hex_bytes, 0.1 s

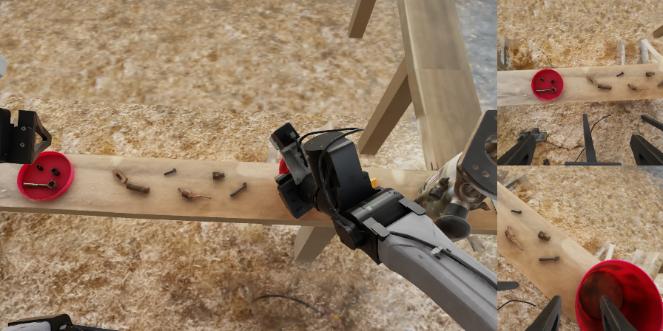R 70 623 271, -36 73 57, 81 -5 58, 39. L -342 458 260, 5 90 44, 100 0 -10, 92. Camera 766, -1 91 42, 100 1 0

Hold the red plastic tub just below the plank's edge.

7F47FC8108077FC7F6954800800800800800800000
